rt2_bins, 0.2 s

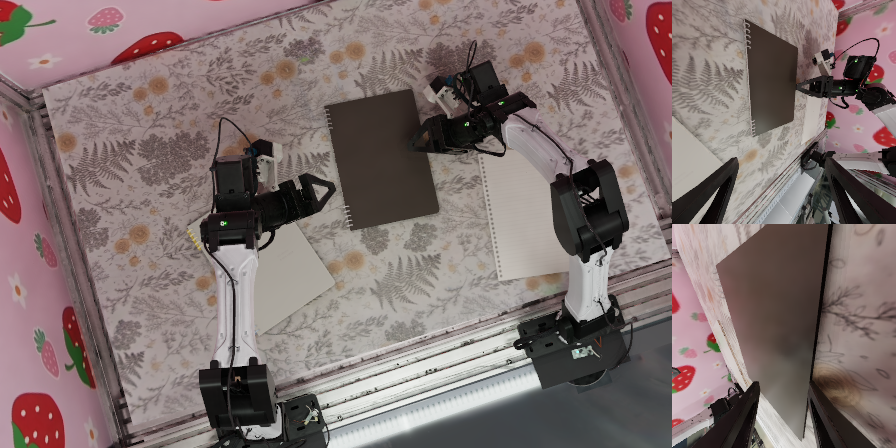R 422 -142 29, 7 71 -70, -12 -69 -71, 50. L 372 98 171, 9 -74 -67, -5 -67 74, 92. Camera 178 118 1422, 11 -4 -99, -31 -95 0

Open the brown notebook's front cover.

0 127 133 137 140 129 129 122 128 128 128 128 128 128 10
